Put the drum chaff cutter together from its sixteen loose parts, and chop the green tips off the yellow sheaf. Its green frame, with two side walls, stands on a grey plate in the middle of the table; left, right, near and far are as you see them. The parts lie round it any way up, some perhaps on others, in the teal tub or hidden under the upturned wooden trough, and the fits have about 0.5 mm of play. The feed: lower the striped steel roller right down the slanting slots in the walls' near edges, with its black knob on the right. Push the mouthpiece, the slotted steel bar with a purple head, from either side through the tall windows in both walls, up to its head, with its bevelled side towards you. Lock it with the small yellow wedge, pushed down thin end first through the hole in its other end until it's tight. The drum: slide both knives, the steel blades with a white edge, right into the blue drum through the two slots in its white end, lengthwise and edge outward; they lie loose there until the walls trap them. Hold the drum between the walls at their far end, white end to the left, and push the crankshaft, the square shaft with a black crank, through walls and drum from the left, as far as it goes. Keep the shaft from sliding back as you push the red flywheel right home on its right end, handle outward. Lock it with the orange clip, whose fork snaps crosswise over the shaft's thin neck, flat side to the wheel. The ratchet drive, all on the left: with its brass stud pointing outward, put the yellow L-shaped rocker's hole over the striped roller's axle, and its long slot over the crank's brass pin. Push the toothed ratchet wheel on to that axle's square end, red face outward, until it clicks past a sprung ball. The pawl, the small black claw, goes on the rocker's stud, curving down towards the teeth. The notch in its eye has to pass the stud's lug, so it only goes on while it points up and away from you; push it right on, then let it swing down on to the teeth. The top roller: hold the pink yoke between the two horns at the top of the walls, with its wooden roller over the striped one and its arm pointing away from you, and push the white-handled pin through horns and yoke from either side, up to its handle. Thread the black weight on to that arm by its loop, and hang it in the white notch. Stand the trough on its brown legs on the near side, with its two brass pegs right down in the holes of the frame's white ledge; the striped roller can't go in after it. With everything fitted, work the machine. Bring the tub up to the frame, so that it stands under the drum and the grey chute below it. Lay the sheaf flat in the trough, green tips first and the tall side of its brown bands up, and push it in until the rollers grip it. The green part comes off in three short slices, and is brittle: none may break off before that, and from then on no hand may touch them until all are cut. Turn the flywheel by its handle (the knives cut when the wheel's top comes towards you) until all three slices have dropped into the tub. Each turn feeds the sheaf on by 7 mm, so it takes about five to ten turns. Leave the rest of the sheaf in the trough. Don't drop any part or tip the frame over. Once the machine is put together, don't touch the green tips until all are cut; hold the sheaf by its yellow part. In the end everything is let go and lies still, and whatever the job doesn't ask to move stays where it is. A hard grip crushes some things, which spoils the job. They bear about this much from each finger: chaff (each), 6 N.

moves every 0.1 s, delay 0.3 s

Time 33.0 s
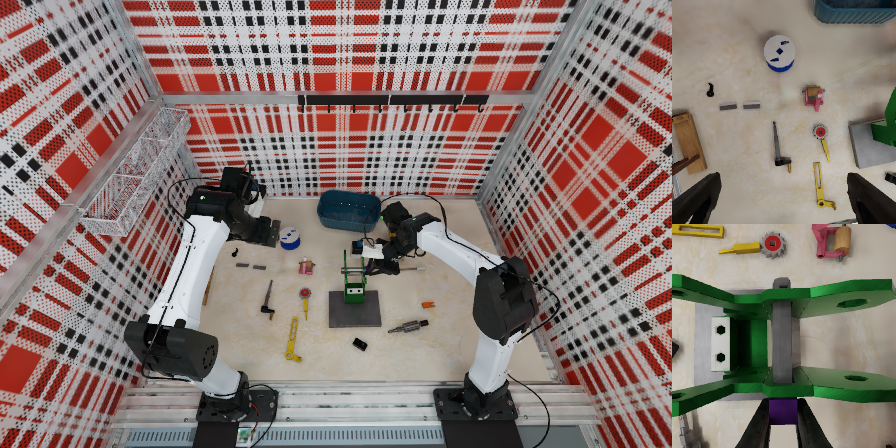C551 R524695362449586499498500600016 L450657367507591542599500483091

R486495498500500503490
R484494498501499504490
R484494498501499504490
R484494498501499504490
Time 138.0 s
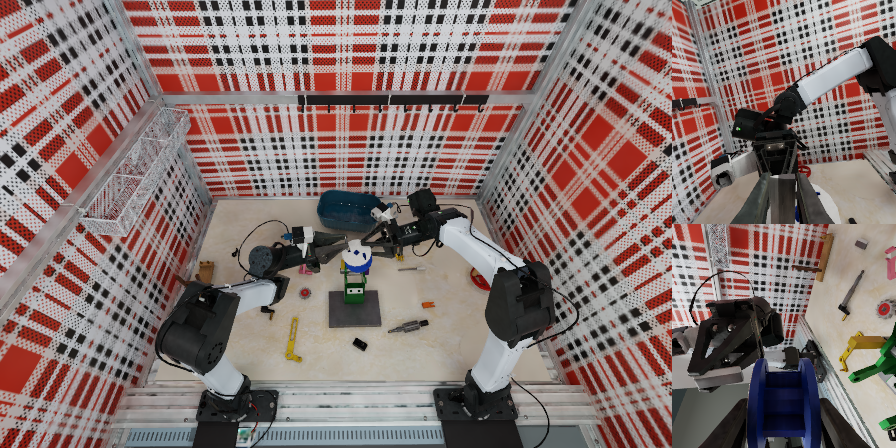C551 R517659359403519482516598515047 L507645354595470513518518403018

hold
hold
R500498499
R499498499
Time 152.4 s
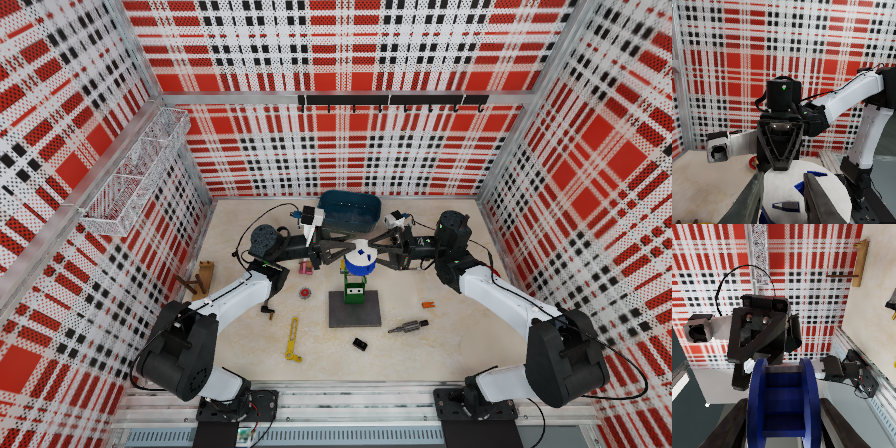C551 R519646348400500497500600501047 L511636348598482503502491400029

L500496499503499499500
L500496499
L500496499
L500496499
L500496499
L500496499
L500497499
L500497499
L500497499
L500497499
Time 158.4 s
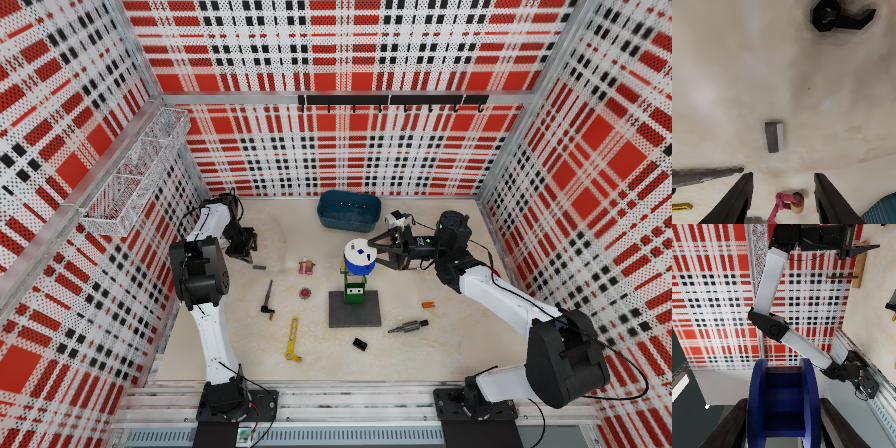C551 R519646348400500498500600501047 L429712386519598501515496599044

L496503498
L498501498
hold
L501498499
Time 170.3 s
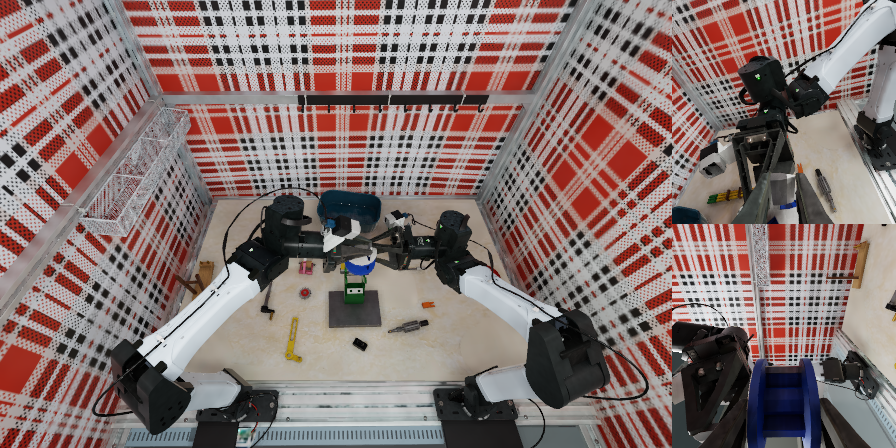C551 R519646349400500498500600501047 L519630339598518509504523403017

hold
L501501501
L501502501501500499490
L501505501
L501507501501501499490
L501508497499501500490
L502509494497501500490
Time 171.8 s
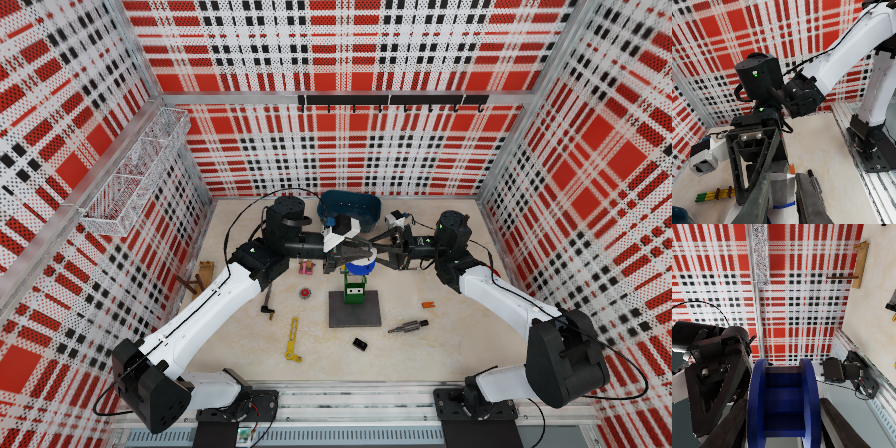C551 R519646349400500498500600501047 L519632338598518506503512401017

L500508502493500499490
L500508501495500500490
L500508501497500500490
L500508501
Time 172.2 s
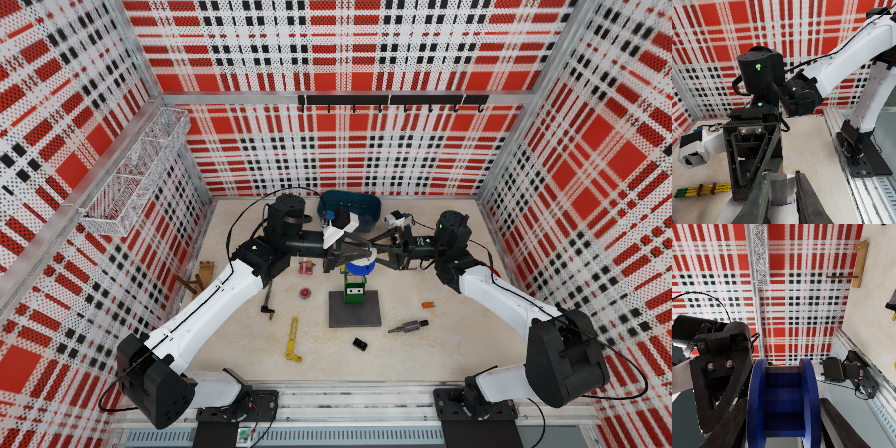C551 R519646349400500498500600501047 L519632339598518504504504400017

L500508501
L500508501
L500508501
L500508501
L501507501
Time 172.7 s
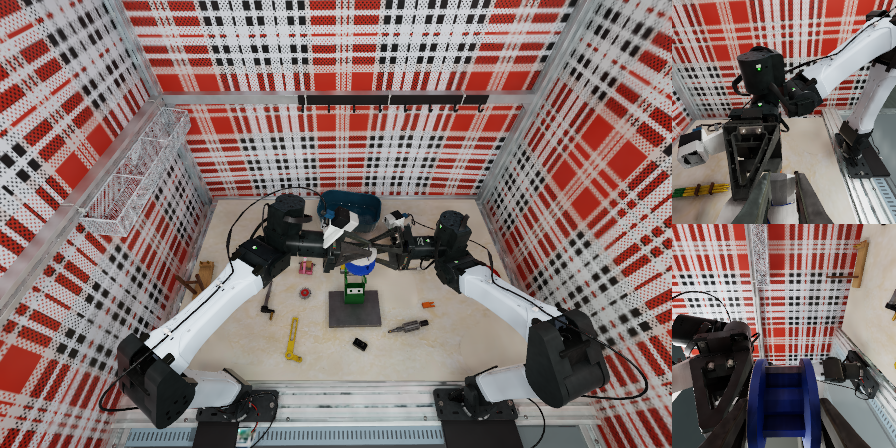C551 R519646349400500498500600500047 L519633340598517504503503400017

L501507500
L501506500
L501506500
L500505500498499502490
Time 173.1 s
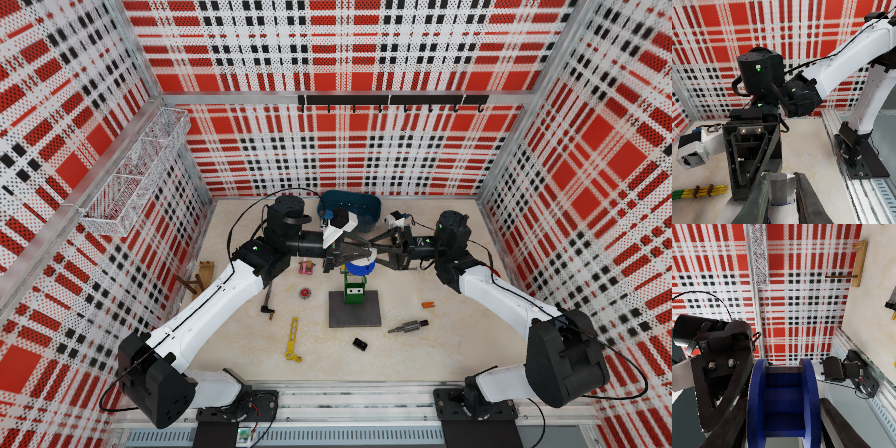C551 R519646349400500498500600500047 L519633340599517504503503400017

L500505501
L500505501
L500505501
L499505500
L500505500
L500505500
L500504500
L499504500
L500506496495503502490
L501508493492505502490
L501507490492508502490
R500498500 L501506490493510502490
L501500491496509500490
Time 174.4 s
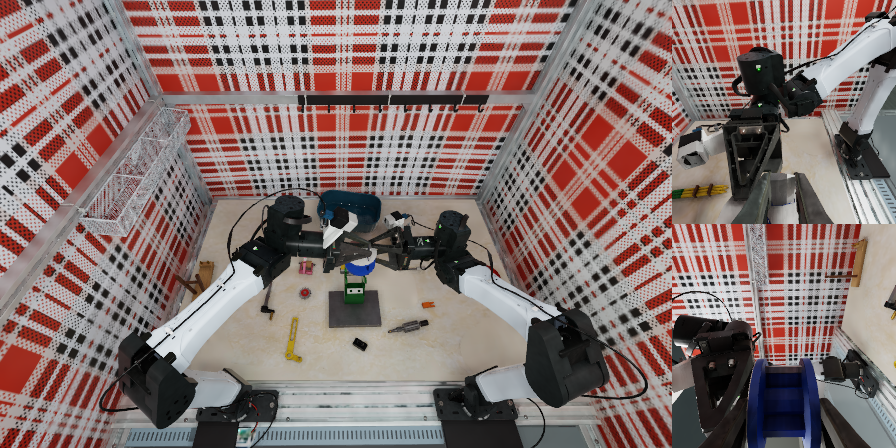C551 R519647348400501497501600500047 L519633340598517503503502400017

L500498493498507499490
L502497491498503499490
L504497490499499499490
L502499492
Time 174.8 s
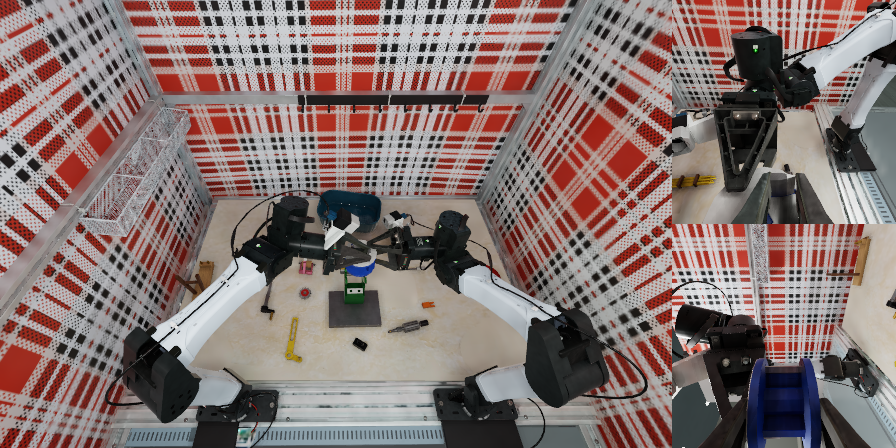C551 R518646348400500496500600501047 L519637340598521500501495400017

L501502494497499500490
R500500502 L500502499498501500490
R500500502 L500501502499503500490
R500500502
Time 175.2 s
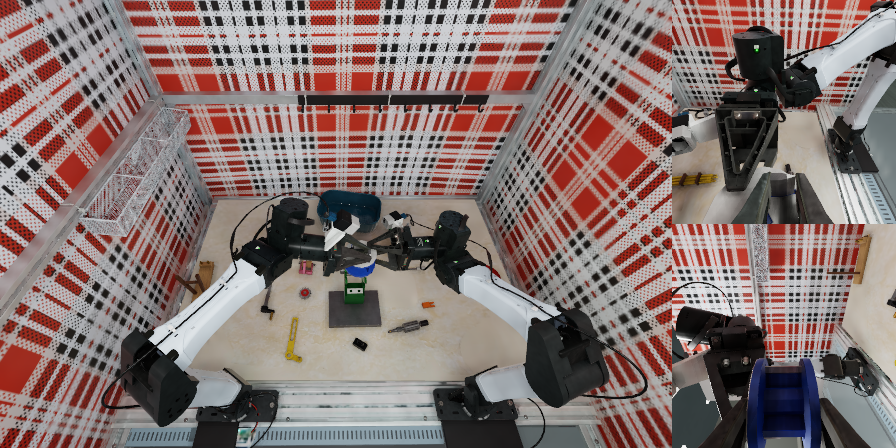C551 R518646347400500495500600501047 L519637339598521502503496400017

R500500502 L500500504500501500490
L501500506501500500490
L500500507
L501500506
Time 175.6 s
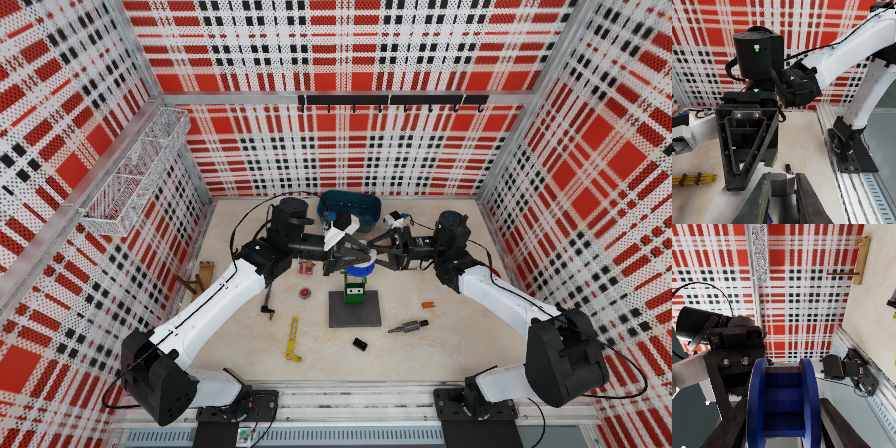C551 R518646348400500496500600501047 L519637339598521502503495400017

L501500505
L501500504
L501500504
L501500504
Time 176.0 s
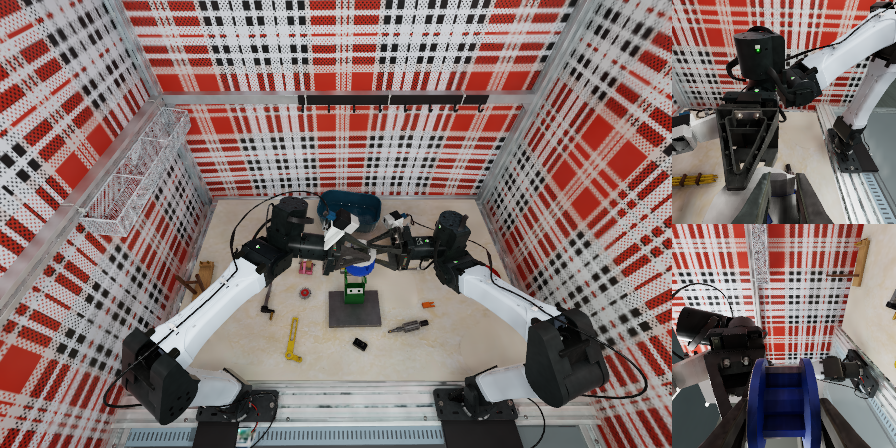C551 R518646348400500497500600501047 L519637340598521501502496400017

L501500504
L501500504
L501500504
L501500502
L500499500
L500500500
hold
L500500501500500500514
L500499501500500500512
L500499501500500500509
R500498496502497501490 L500498500
R500498495502497501490 L500497500
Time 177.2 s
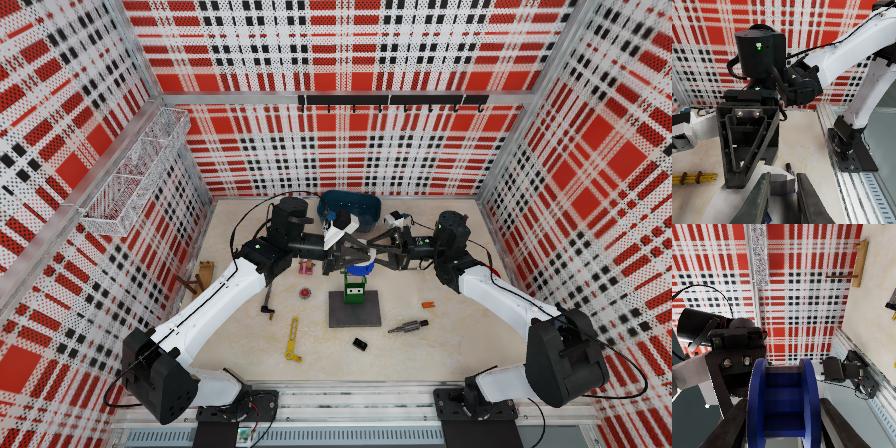C551 R518647349400501500501600499047 L519638340597523502504495400028

R500498495503497501490 L500497500
R500498496503497501490 L501497499
R500498496503497501490 L501497499
R500498496502497501490 L501497499
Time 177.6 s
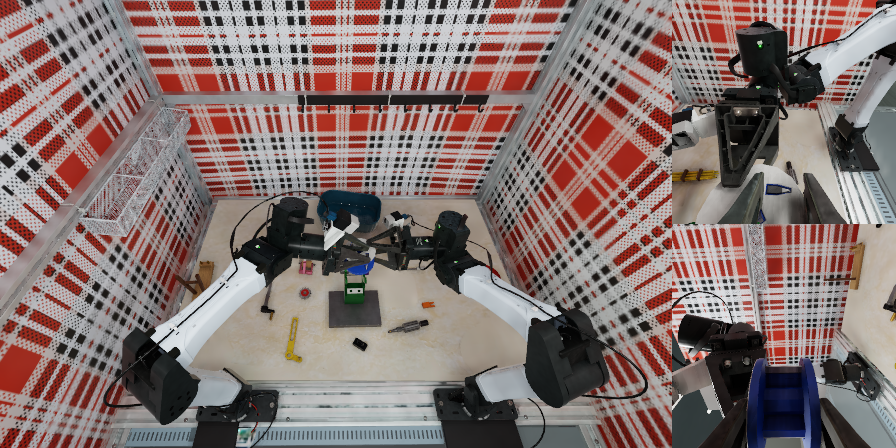C551 R518647349400501500501600498047 L519638340597523503504495400028

R500498496502497501490 L500497500
R500499497
R500499497
R500500498
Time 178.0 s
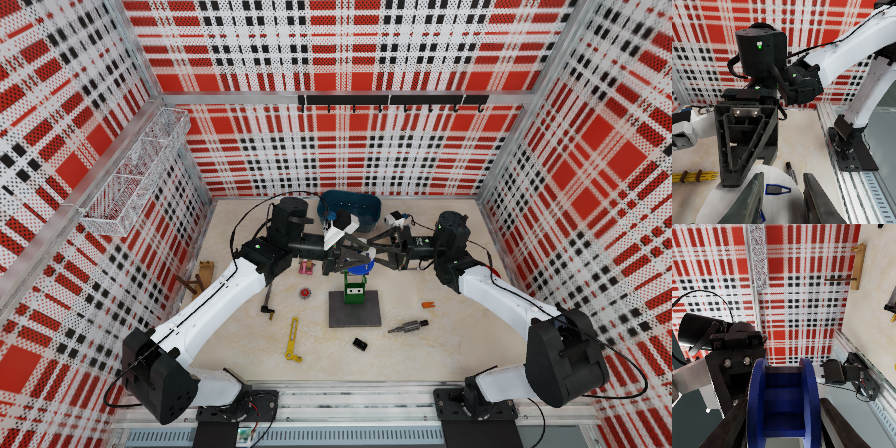C551 R518646349400500499500600500047 L519638340598522502503495400028

L501501502
L500502502
L500502502
L500501502
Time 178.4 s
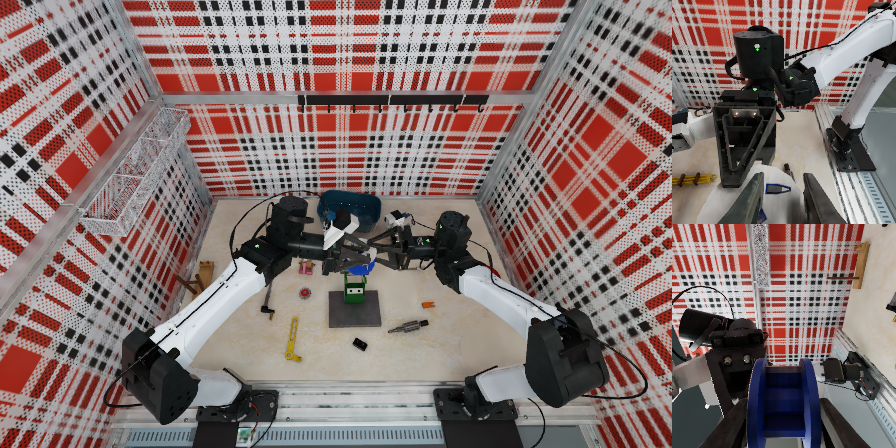C551 R519646349400500498500600501047 L519637339598521501502495400028

L500501502
L500501502
R511503506499505497490 L497497503500497500500
R522505511499510495490 L495492503499495499500
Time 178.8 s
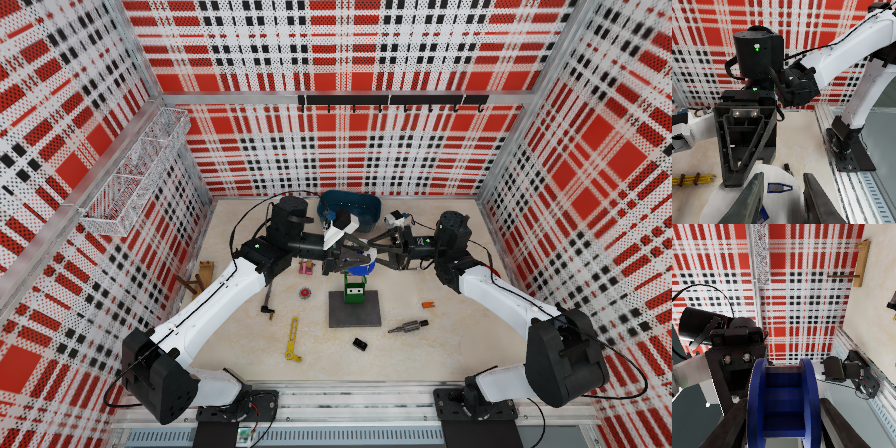C551 R519646348400500497500600501047 L519637339598521501502495400028

R535509518498518489490 L479489501499495500500
R544513524496525484490 L463484496500497499500
R537518527495528476490 L441495491500492502500
R528526528494529470490 L428506483500489504500
R517538526492527464490 L426521476501485506500
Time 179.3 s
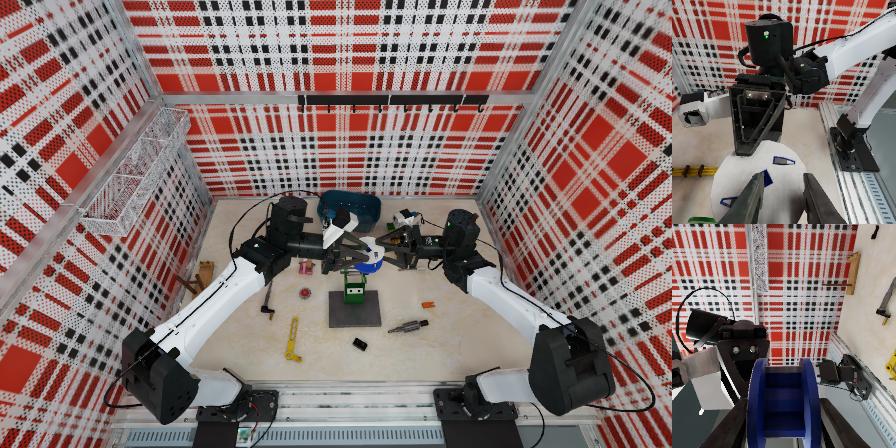C551 R529644352401506512506600505047 L512639344596526509512490401028

R514550525489526460490 L428529475501482508500
R509554522490522456490 L434538476500480511500
R509556522491520453490 L436542480499476513500
R507556520492518451490 L439547481499473515495
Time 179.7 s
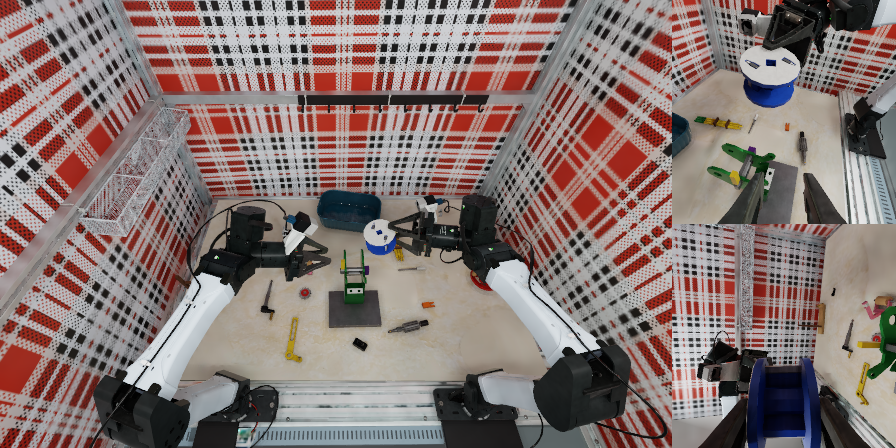C551 R532641360409523533527596507047 L490647341590534526532487406028

R508554517493516450490 L441551482498471517495
R506550515495513449490 L445555484498469519495
R507548514497511448490 L447558487497466520500
R505546512498508447490 L454561488497464521500
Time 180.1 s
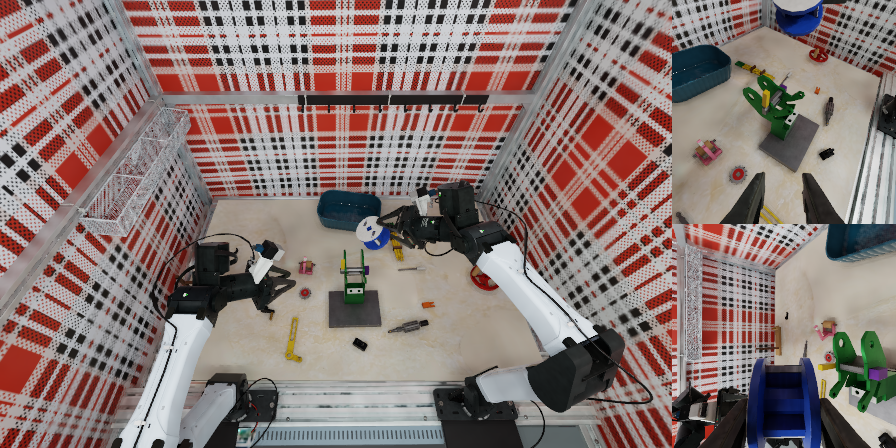C551 R527647368431555546563578502047 L466668334569553550565487425024

R504544510499506446490 L458560491497460521500
R498541509499504445490 L468559494497457521500
R493538507500503444490 L474555499500453521500
R498543503499502450490 L482546514505454517500
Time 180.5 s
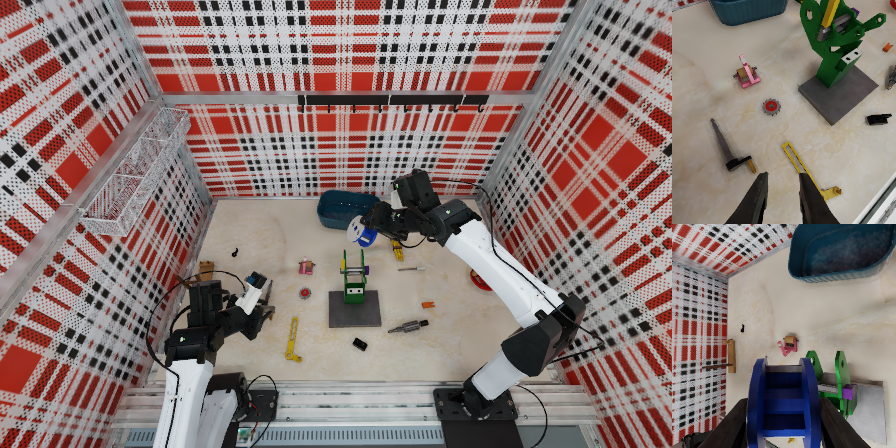C551 R517652374456573552587550503047 L455693326536573559586499449022

R509549498498503456490 L486536529511455512500
R528549493495504464490 L487519541515463503500
R533539495496505472490 L496503545519475494500
R532527497498504479490 L505487540521486488500
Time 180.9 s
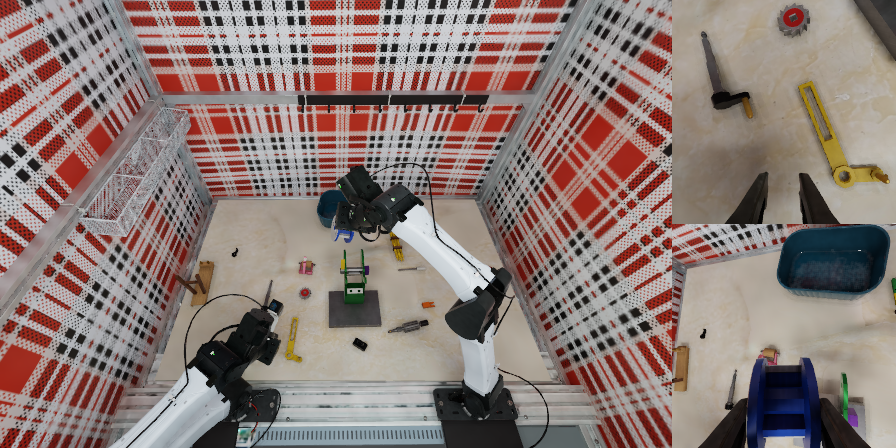C551 R504658377476580554597524507047 L452714321500584554593520469022

R529523496497504481490 L511481533519493488500
R527517495498503484490 L512481523514497490500
R525510496499503485490 L509484517511498492500
R525511495498503485490 L507487514509498493500
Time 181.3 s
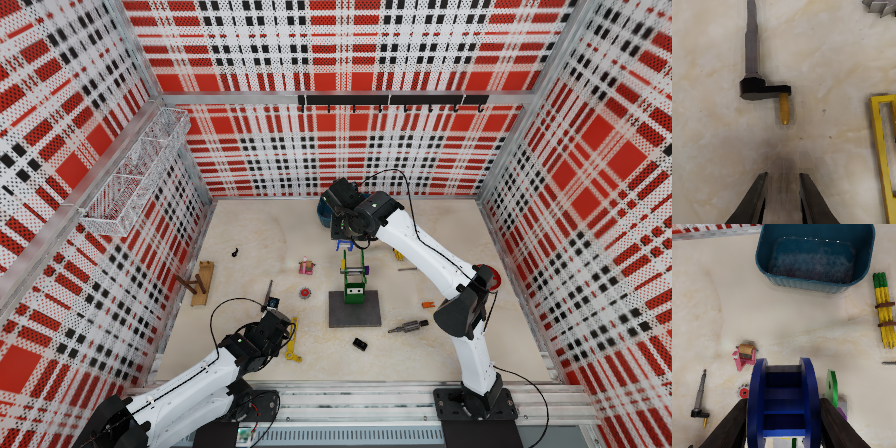C551 R506665377486584553599513505047 L449719328488579560597524489022

R525510495498503485490 L506487513508498494500
R524510494498502486490 L505490510507498495500
R520509494498502488490 L504492507505499496500
R516508495497501491490 L503495504503500498500
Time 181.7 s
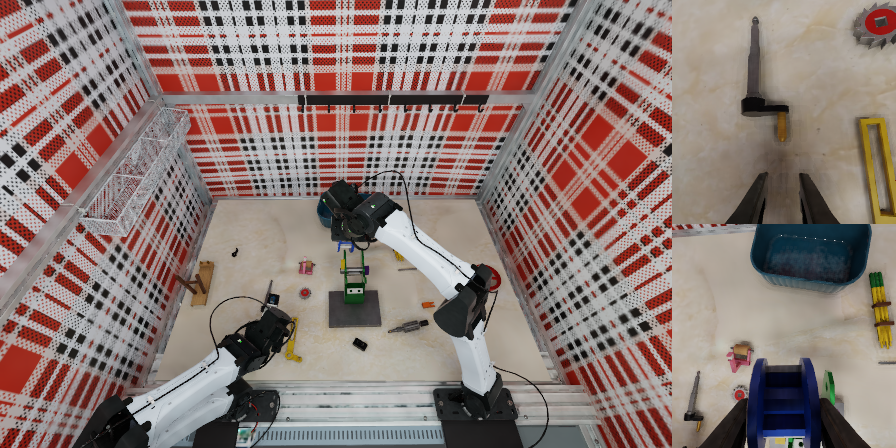C551 R508666377489583554599510505047 L450717330489577562597521491022

R511506495498501494490 L501498501
R506504497498500497490
R502503498
hold
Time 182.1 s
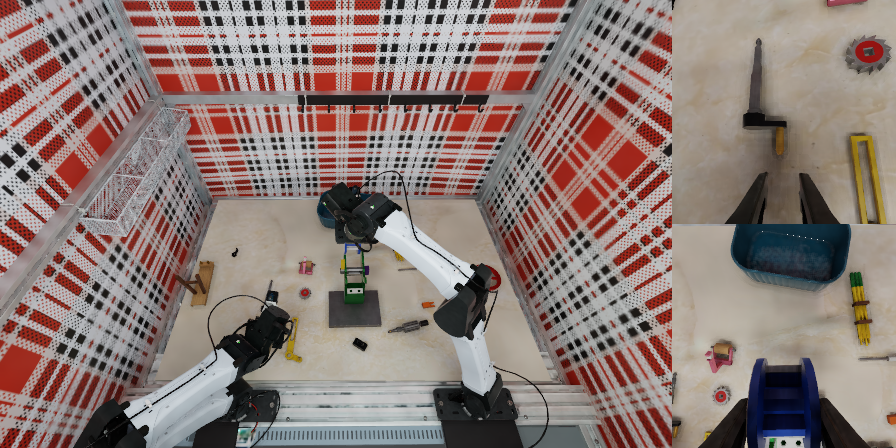C551 R512667376497585553600501503047 L451715332491574566598518493022

hold
hold
L498506506
L497510511
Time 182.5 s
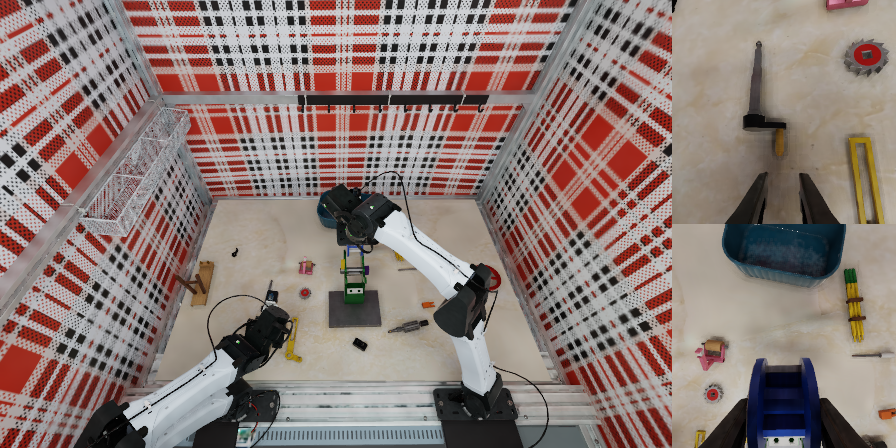C551 R513668376499585552600499503047 L451715332491574566598518493022

L498512512
L502511512500503499500
L506507512501504498500
L506506512501504498500
R499498500 L506505511502504498500
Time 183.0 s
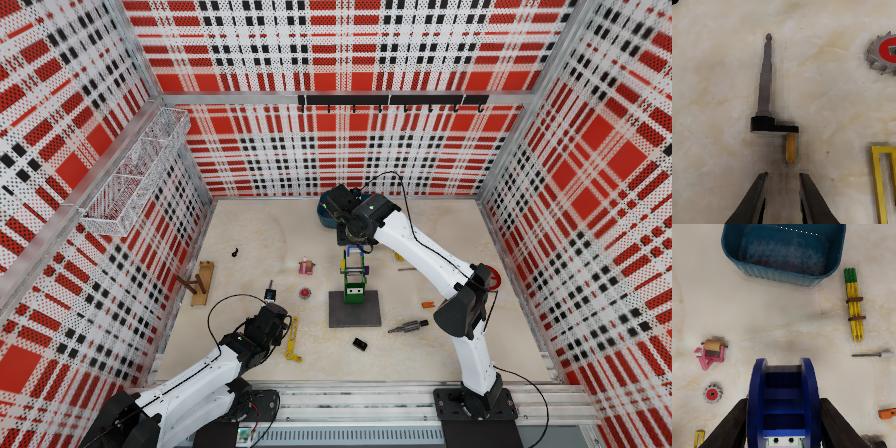C551 R513668375499585552600499503047 L448719334487576564598521495022

R499498500 L506503508501504498500
L505504507501504498500
L506504508501504498500
L505506507501503498500
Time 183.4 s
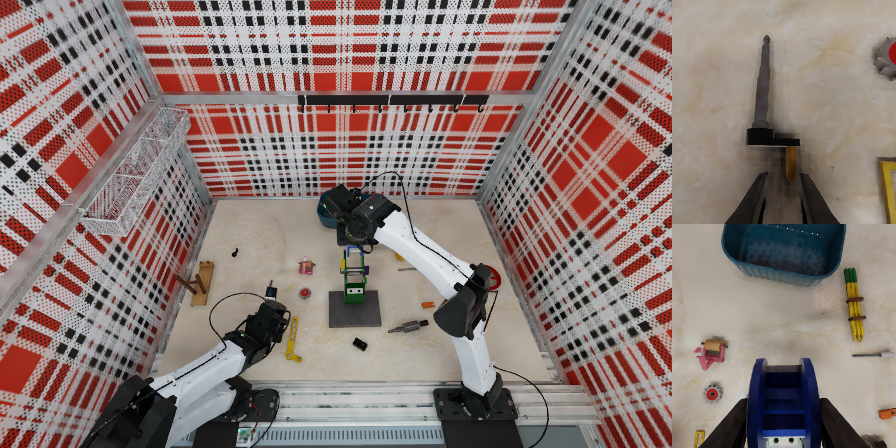C551 R513668375499585552600500503047 L448721337487576564598521495022

L505505505500503498500
L505502504501503498500
L505501503501503498500
L505501501500503498500
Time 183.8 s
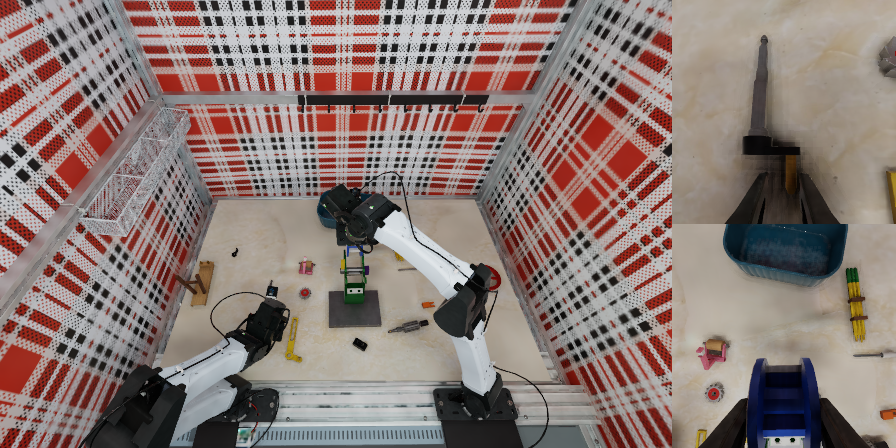C551 R512668375498585552600500504047 L448722338488575564598520495022

L504502500499503499500
L504502500499503499500
L503502500
L502502500
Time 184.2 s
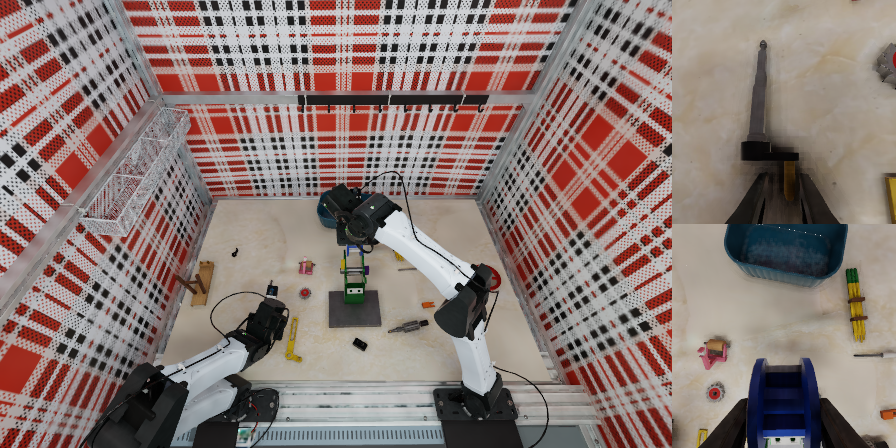C551 R512668375498585552600500504047 L448722339489575565598519494022

hold
hold
hold
hold
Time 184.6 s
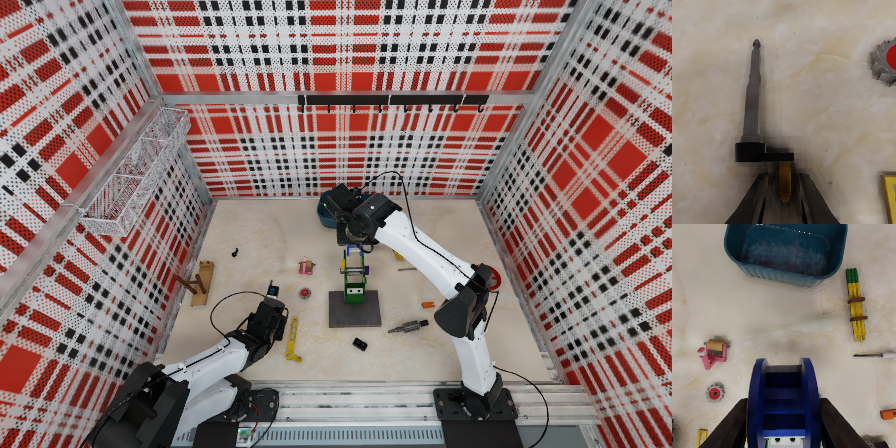C551 R513668375498585552600500504047 L449723339491575565598519492022

L500502500
L500504500
L500506500
L500506500
L499505499
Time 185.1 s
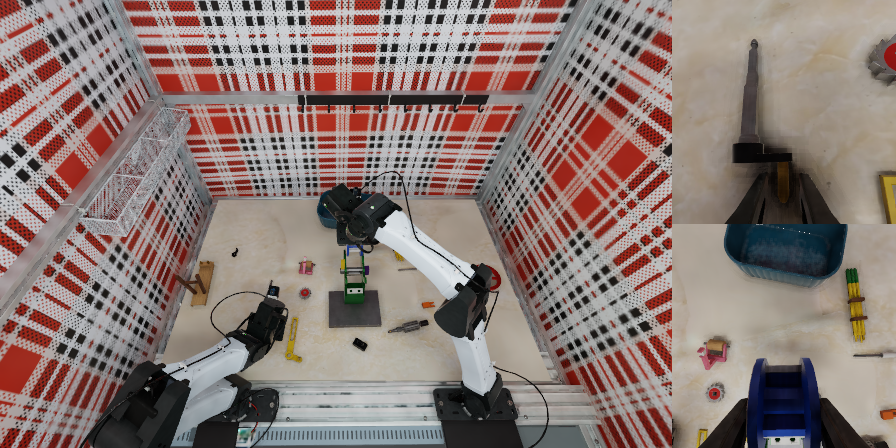C551 R513668375498585552600500504047 L449723339491575565598519492022

L499505497
L498505496
L498505495
L498505495
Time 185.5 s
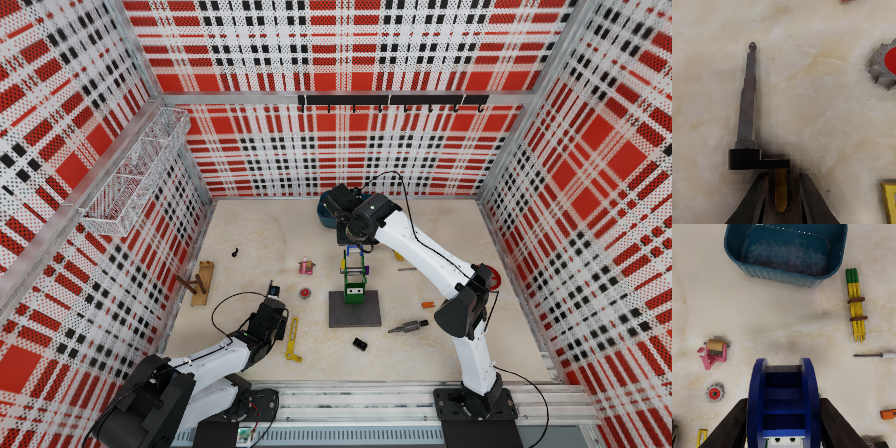C551 R513668375498585552600500504047 L450723340492574567598518492022

L498505495
L498505495
L498505495
L498505495
L498503495
L498500495497500501500
L498498495497500501500
L498496495
L499496497
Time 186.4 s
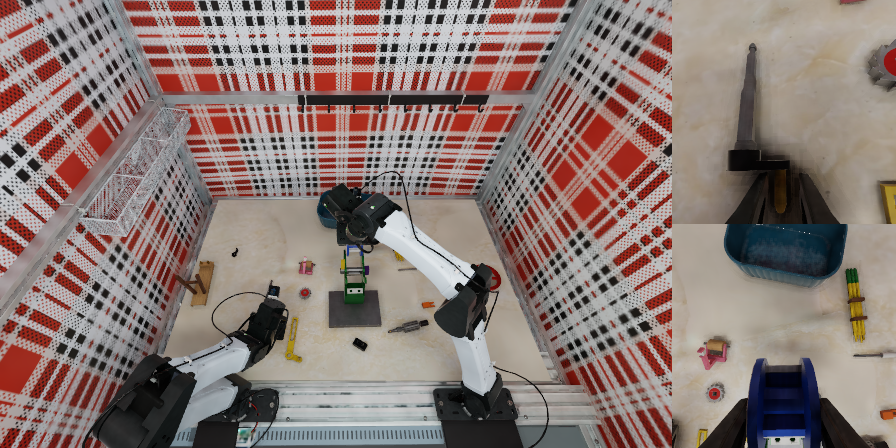C551 R513668375498585552600500504047 L450723340492574567598518492022

L500496499
L500496501
L501496501
L501496502
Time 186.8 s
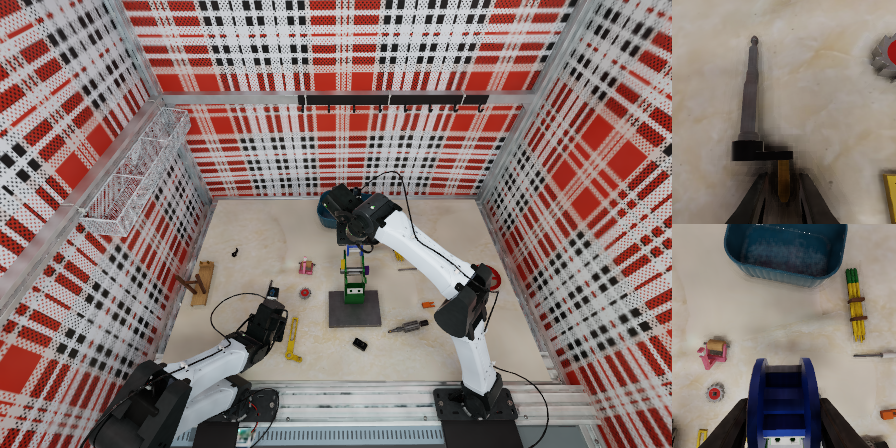C551 R513668375498585552600500504047 L449723339491575566598519492022

L501496502
L501496503
L501496503
L502496504
